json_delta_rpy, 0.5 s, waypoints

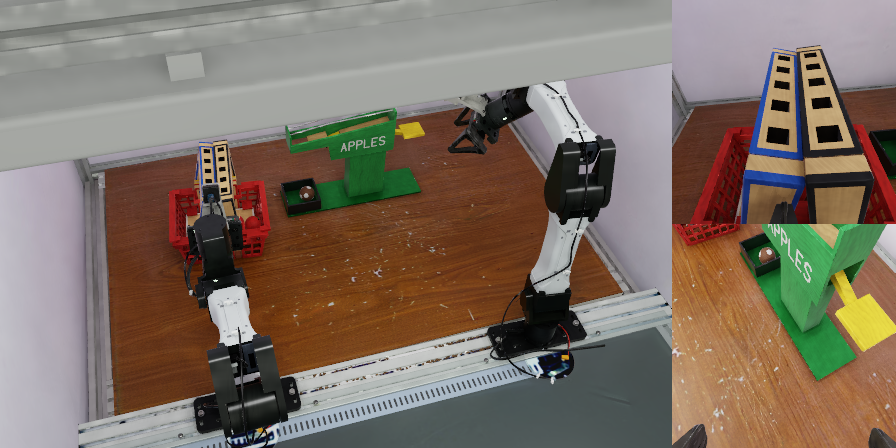R 380 -246 255, 37 60 -71, 86 -51 1, 90. L 323 301 212, 98 -6 -19, -7 -100 -4, 0. Camera -598 311 1164, 65 -19 -74, -27 -96 1

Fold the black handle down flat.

{"right": {"position": {"x": 0.4, "y": -0.4, "z": 0.6}, "rotation": {"roll": -0.2, "pitch": 0.2, "yaw": 0.0}, "grip": 1.00}, "left": {"position": {"x": -3.7, "y": -1.8, "z": -35.8}, "rotation": {"roll": -0.5, "pitch": 8.2, "yaw": -0.5}}}
